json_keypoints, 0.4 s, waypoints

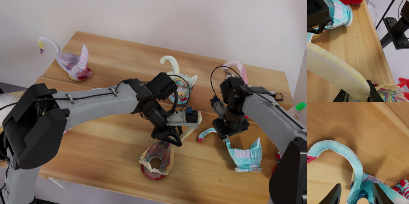R 371 -273 79, 8 -23 -97, 50 -83 23, 51. L 277 -94 133, -25 -74 -62, -97 16 20, 27. Camera -3 -1 715, 57 2 -82, 18 -98 10
{"right": {"points": [362.2, -245.6, 195.8, 353.6, -243.4, 71.0, 389.0, -302.3, 87.6]}, "left": {"points": [307.3, -5.0, 207.8, 254.3, -90.6, 138.2, 300.1, -97.9, 128.5]}}

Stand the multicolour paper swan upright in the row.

{"right": {"points": [362.2, -245.6, 195.8, 353.3, -242.9, 70.9, 389.3, -302.9, 87.7]}, "left": {"points": [310.8, -3.1, 236.5, 262.0, -91.1, 167.1, 307.1, -97.5, 159.0]}}
